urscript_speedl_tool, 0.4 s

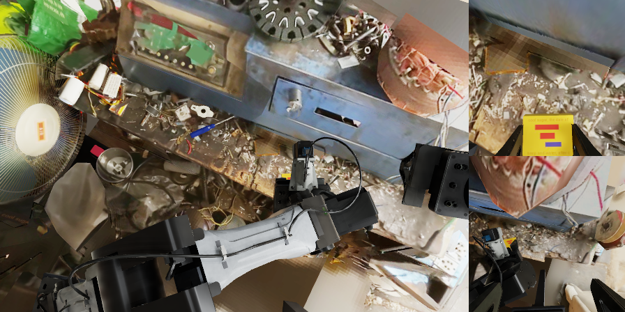R 261 403 97, 7 90 43, 99 1 -17, 92. L 125 687 147, 0 81 59, 100 0 0, 46. Camera 708, 0 96 29, 100 0 0

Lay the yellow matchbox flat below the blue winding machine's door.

speedl(in_tool([0.000, 0.000, 0.000, 0.00, 0.00, 0.00]), a=5) # right
rq_move(0) # right
speedl(in_tool([0.000, -0.001, 0.000, 0.01, 0.00, 0.00]), a=5) # left
rq_move(156) # left
